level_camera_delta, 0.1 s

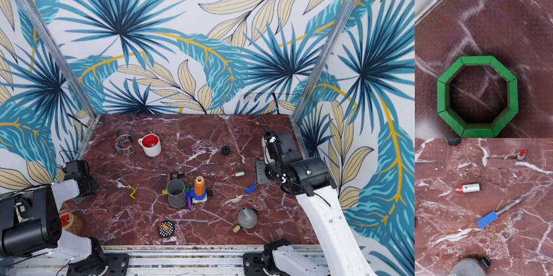R 195 596 339, -2 85 53, 100 -2 7, 46. L -512 863 385, -37 87 32, 67 1 74, 15. Camera 883, 1 78 62, 100 -1 0

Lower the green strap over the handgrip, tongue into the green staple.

R490499502525478482519 L516460502500502494485
